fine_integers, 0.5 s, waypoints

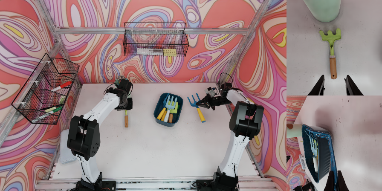R 470 -306 91, 29 70 -65, -12 -65 -75, 6. L 412 173 143, 39 -3 -92, 0 -100 3, 36. Camera -123 67 899, 64 -1 -77, -1 -100 0
46991,-30625,9113,-22790,2960,-2727,608,41235,17344,14267,30535,90,6150,3593

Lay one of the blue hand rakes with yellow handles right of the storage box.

46993,-29449,3850,-21548,1993,-2013,0,41244,17383,14204,30550,90,6132,3641
